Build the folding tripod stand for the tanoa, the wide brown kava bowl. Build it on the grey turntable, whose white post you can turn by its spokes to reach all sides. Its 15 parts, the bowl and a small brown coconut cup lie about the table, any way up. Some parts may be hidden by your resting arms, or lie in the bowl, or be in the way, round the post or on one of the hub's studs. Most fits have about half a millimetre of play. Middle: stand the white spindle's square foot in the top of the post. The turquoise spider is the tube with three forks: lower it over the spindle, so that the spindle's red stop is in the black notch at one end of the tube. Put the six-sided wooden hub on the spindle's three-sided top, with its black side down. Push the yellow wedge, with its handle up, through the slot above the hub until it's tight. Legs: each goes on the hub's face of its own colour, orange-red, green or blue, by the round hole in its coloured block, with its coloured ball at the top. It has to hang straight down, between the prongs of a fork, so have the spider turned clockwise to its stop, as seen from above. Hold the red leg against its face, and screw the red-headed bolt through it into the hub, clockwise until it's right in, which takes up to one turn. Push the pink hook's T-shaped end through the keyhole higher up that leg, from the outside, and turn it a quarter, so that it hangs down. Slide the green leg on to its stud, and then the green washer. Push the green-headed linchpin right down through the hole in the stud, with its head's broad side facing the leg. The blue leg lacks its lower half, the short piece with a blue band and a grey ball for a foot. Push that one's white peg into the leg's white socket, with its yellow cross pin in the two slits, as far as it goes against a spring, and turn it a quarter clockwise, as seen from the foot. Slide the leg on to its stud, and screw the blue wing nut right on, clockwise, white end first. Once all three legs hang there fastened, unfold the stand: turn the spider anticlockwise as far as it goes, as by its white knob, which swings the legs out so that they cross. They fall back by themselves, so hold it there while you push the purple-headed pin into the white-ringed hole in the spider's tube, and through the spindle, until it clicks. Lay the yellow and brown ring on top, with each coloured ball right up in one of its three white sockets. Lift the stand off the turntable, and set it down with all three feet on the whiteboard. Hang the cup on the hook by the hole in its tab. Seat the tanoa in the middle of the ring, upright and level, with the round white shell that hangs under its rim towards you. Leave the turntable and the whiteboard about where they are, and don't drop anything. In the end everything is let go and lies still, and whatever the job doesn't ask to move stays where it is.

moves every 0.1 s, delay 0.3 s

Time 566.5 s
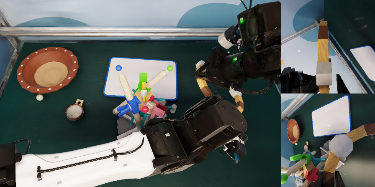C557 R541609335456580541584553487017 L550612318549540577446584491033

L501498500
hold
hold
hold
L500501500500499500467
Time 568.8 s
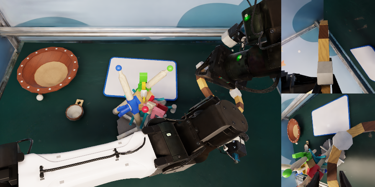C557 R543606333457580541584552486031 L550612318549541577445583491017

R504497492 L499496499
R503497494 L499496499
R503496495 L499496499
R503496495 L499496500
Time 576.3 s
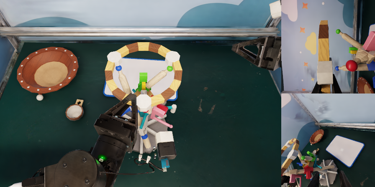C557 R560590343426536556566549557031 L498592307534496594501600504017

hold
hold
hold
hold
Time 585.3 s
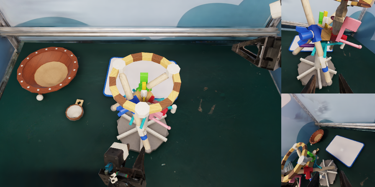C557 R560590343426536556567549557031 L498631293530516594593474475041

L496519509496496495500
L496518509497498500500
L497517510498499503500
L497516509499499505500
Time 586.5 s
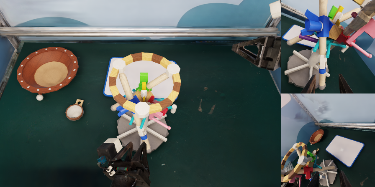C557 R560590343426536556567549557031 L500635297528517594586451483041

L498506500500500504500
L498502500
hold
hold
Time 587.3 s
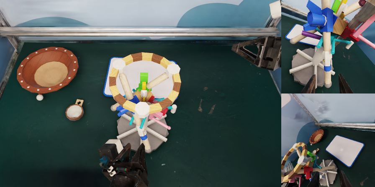C557 R560590343426536556567549557031 L498639297527519594589457484041

L511497514501503497500
L512498520501503497500
L514500521501503497500
L512497514501503497500
L511496512501503497500
L510495510501502496500
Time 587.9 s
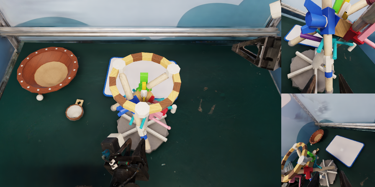C557 R560590343426536556567549557031 L499640302527520594589458484041

L509496510500501496500
L509496510500501497500
L510494509501501496500
L511493510501501496500
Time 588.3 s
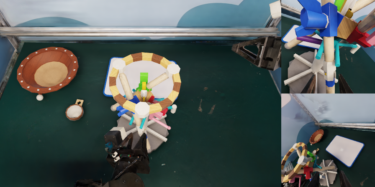C557 R560590343426536556567549557031 L500641306527520594590459483041

L511492507501501495500
L510492508501501496500
L509493509501500496500
L509493509501500496500
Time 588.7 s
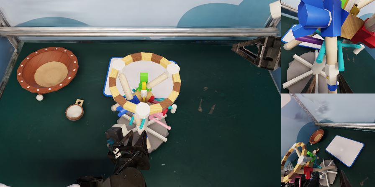C557 R560590343426536556567549557031 L500643309527521594590459483041

L508492506501500496500
L507492504501500496500
L507491503501500496500
L507491503501500496500
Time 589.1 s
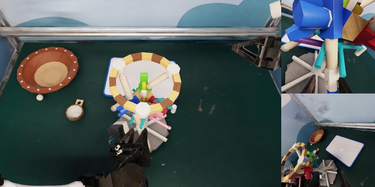C557 R560590343426536556567549557031 L501643311527521594590459484041

L507491503501500496500
L506493502501500496500
L504496501
L502499500
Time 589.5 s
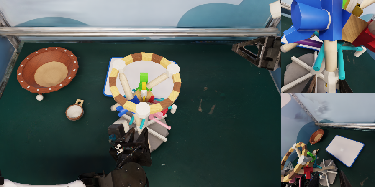C557 R560590343426536556567549557031 L501642311527521594590459484041

hold
hold
hold
hold
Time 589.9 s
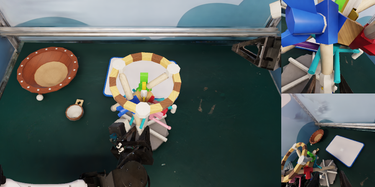C557 R560590343426536556567549557031 L502641311527520594589457484041

hold
L500500500500501500460
L500500500500501500460
L500500500500500500478
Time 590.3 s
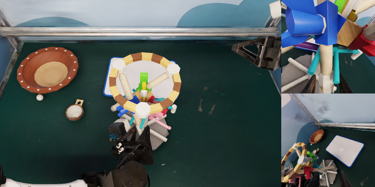C557 R560590343426536556567549557031 L502641311527519594588456483041

L500500500500500500478
L500500500500500500478
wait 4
L501496500502500498490
L502491500504500496490
L502489500505500495490
L501488499506500494490
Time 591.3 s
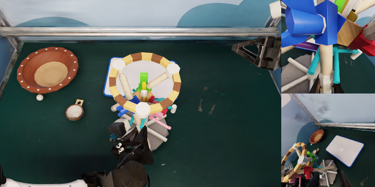C557 R560590343426536556567549557031 L502641311527519594588456483023

L501488499505499494490
L501488499505499493490
L500488500504499495490
L499488499504499496490
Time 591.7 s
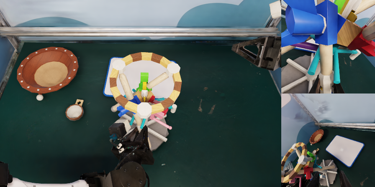C557 R560590343426536556567549557031 L503641312528517595588456482023

L499486499503499496490
L499485499503499496490
L499484499503499495490
L500482499503499495490
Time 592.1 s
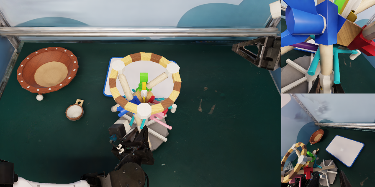C557 R560590343426536556567549557031 L503641312528516595588455482023

L500482499503499495490
L500482499503499495490
L500482499503499495490
L499482499503499495490
L499483499503499495490
L500483500503499495490
L500484500503499494490
L500484500503499494490
L500484500503499494490
L500485500503499493490
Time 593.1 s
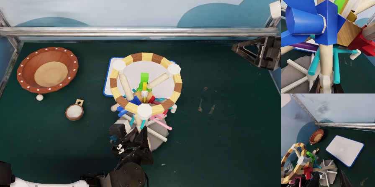C557 R560590343426536556567549557031 L503641312528516595588457482023

L500485501503499493490
L500485501503499493490
L501486502503498493490
L501487502502498493490
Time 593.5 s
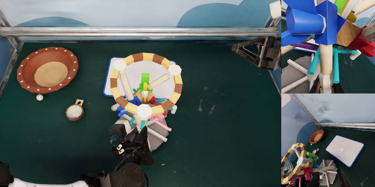C557 R560590343426536556567549557031 L503641311528516595589458481023

L500492502501498495490
L501506502
L503517502497501507490
L504521501496502509490
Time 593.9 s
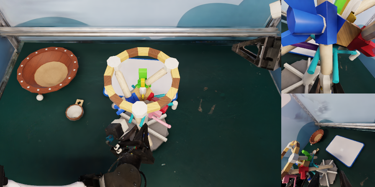C557 R560590343426536556567549557031 L502634311528509596584450480023

L500500500500500500490
L500500500
hold
hold
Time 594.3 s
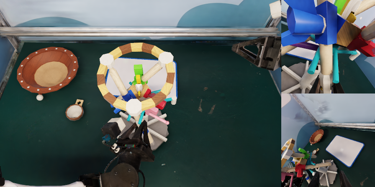C557 R560590343426536556567549557031 L502632312526507596583447481023

hold
hold
hold
L499508500495501508490
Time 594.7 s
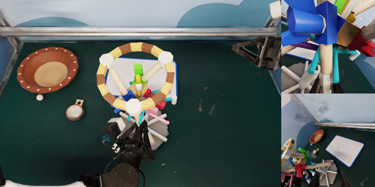C557 R560590343426536556567549557031 L502632312526506596582446481023

L498514499490501516490
L503504500489506516490
L508491501490510513490
L507482509494517507490
L506478516498522503490
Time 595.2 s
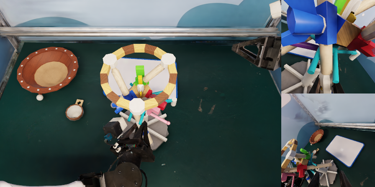C557 R560590343426536556567549557031 L502633311526512596585451483023

L500484522500526501490
L499488521501530501490
L500494517502532501490
L502495514502533500490
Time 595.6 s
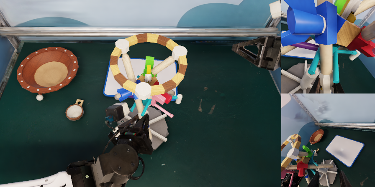C557 R560590343426536556567549557031 L503627316538519591585454474023

L505493512503533499490
L507488512504533497490
L507488515505533496490
L509486518506533496490
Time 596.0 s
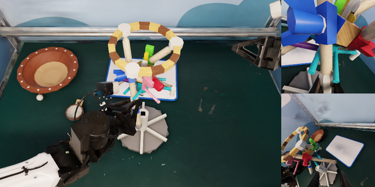C557 R560590343426536556567549557031 L497628328555523580579454459023

L509481522507534495490
L509475523509534493490
L509475523510534493490
L507481522509534494490
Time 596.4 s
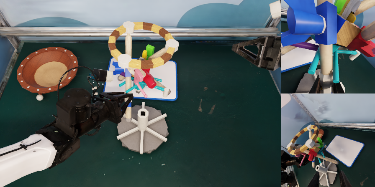C557 R560590343426536556567549557031 L493634337570528565569452447023

L506489520508534495490
L505496519506534496490
L504504517503534497490
L502509516501534497490
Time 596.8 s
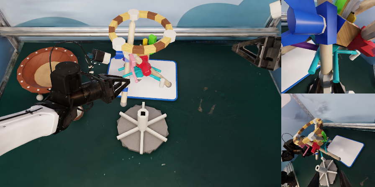C557 R560590343426536556567549557031 L491632350584524549554450432023

L501513515500532497490
L500517513499530496490
L501513501498526496490
L502514496497523495490
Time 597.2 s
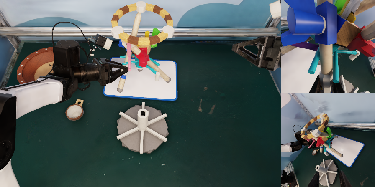C557 R560590343426536556567549557031 L490635364593522530538453420023

L503513491496521494490
L504510492496520492490
L503507489495518492490
L501506484494516492490
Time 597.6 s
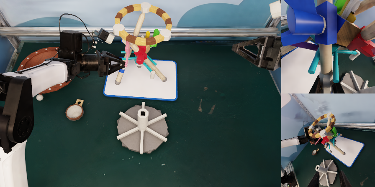C557 R560590343426536556567549557031 L489641374595525519528456415023

L501504481493514491490
L502501480493514490490
L503500481493514490490
L503499481493514489490
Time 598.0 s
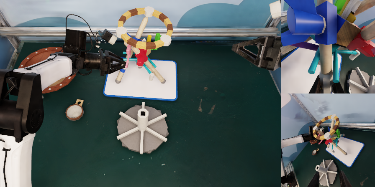C557 R560590343426536556567549557031 L489647378595527514524459412023

L502498481493513489490
L502498480492513489490
L502495480492513489490
L502492479492512489490
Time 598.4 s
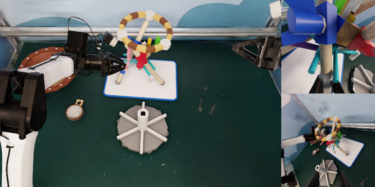C557 R560590343426536556567549557031 L489650380595527513523460411023

L502491478492512489490
L503491477492512489490
L503491477492512489490
L503491477491512489490
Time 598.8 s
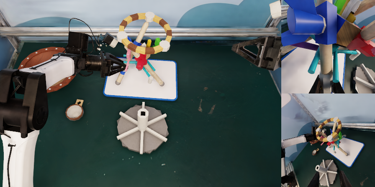C557 R560590343426536556567549557031 L489652380595528512523460411023

L503490478492512489490
L503490481493511489490
L503488484495509490490
L503487486497508491490
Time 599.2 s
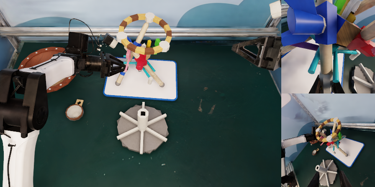C557 R560590343426536556567549557031 L489652379596527510521458412023

L503487488498507493490
L502489490499506494490
L501491493499504496490
L501493496500503497490
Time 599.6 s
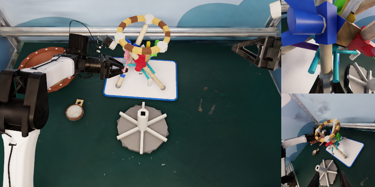C557 R560590343426536556567549557031 L489652377597523505515454413023

L501495498
L500497500
hold
hold
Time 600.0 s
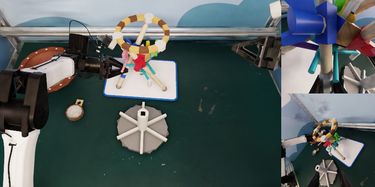C557 R560590343426536556567549557031 L490650375598518501510452413023

hold
hold
L498506502501499500490
L496511504502499500490
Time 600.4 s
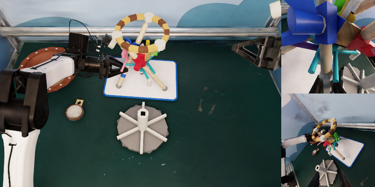C557 R560590343426536556567549557031 L490649375598518500509452413023

L497511504
L497516503
L497518503
L499516502
